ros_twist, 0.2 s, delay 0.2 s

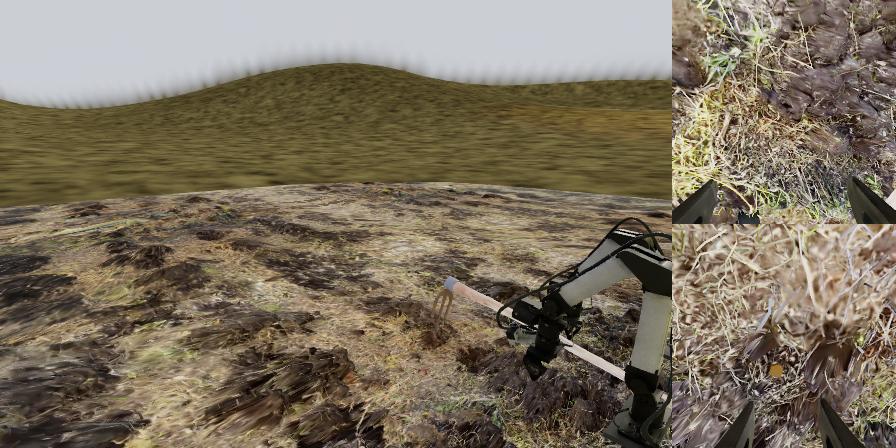R 364 -274 104, 5 -2 -100, 45 -89 4, 42. L 266 247 206, 15 -23 -96, 1 -97 24, 91. Camera -155 1408 876, 75 -62 -20, -64 -77 0

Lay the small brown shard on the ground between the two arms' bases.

right_twist: {linear: {x: -0.002, y: -0.007, z: -0.029}, angular: {x: 0.02, y: 0.03, z: 0.00}}
right_gripper: {position: 0.042}
left_twist: {linear: {x: -0.001, y: -0.007, z: 0.000}, angular: {x: -0.03, y: -0.02, z: 0.01}}
left_gripper: {position: 0.092}
